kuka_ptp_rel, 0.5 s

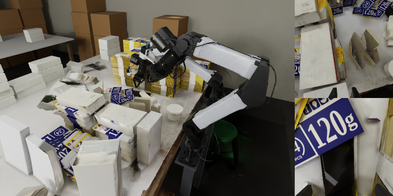R joints -3 157 137 -57 -2 -9, 568 -251 86, 22 3 -97, 11 -99 0, 81. L joints -3 51 64 -63 7 8, 232 195 381, 64 -16 -75, -24 -97 0, 20. Camera -103 822 715, 42 -75 -51, -87 -49 0

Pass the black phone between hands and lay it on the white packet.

R: PTP_REL {A1 0.53, A2 0.54, A3 -2.81, A4 3.74, A5 -0.12, A6 1.41}
R: GRIP(90.4)
L: GRIP(20.0)
